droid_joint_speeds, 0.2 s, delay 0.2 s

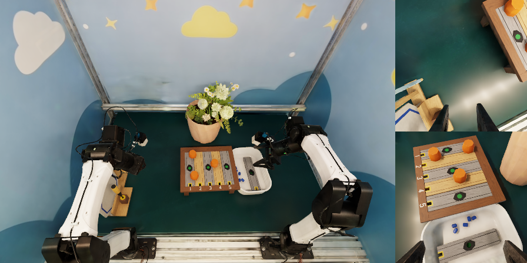R joints -3 91 81 -71 -45 -78, 314 -205 207, 14 69 -71, 98 -20 -1, 91. L joints 4 70 70 -68 16 23, 263 278 211, 38 -24 -89, -41 -91 7, 30. Camera -125 58 890, 64 -1 -77, 0 -100 2

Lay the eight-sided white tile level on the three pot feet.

[0.00, 0.00, 0.00, 0.00, 0.00, 0.00, 0.00, 0.63, -0.10, 0.04, -0.28, 0.02, 0.29, 0.68]
